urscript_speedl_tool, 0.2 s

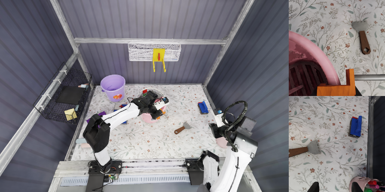R 406 623 314, 3 69 72, 95 -25 20, 41. L 113 693 438, 62 74 26, 40 -2 -91, 37. Camera 878, 1 76 64, 100 -1 0

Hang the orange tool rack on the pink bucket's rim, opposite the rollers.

speedl(in_tool([0.000, 0.000, 0.000, 0.00, 0.00, 0.00]), a=5) # right
rq_move(143) # right
speedl(in_tool([0.000, 0.000, 0.003, 0.00, 0.00, 0.00]), a=5) # left
rq_move(255) # left
